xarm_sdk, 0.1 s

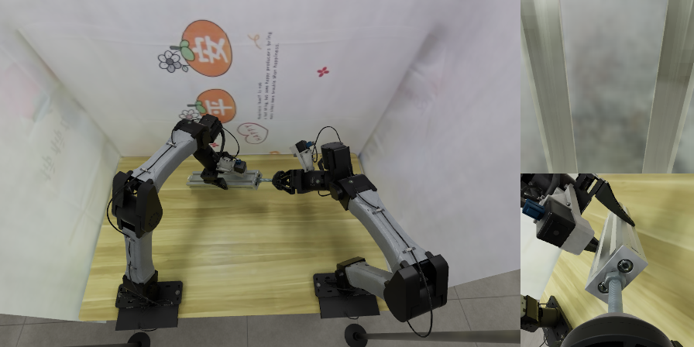R 264 -110 235, 29 83 -47, 44 -55 -71, 58. L 329 56 140, -18 -43 -88, -93 36 1, 60. Camera -131 -25 949, 51 -3 -86, -5 -100 1
right.set_servo_cartesian([263.7, -110.2, 234.7, -123.7, -32.0, 0.2])
right.set_gripper_position(539)
left.set_servo_cartesian([329.0, 55.9, 140.2, 179.2, -27.8, -111.0])
left.set_gripper_position(551)

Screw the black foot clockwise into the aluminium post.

right.set_servo_cartesian([269.4, -111.0, 237.6, -118.0, -1.8, -19.0])
right.set_gripper_position(166)
left.set_servo_cartesian([330.4, 55.7, 139.5, 178.8, -27.9, -110.1])
left.set_gripper_position(176)
